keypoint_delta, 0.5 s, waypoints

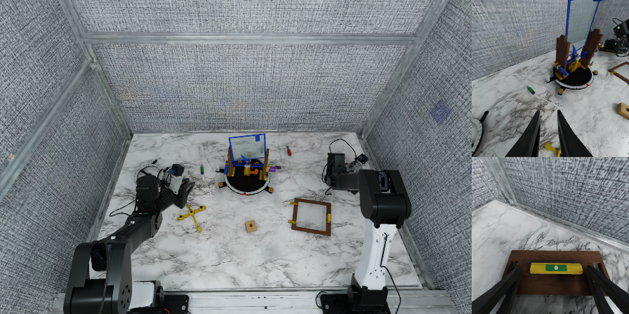R 499 861 596, 75 50 43, 50 -1 -86, 93. L -165 746 485, 53 37 76, 82 0 -57, 25. Camera 885, 0 78 63, 100 0 0

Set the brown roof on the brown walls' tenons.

R504500499499501503503500495 L500500500496500503504500497
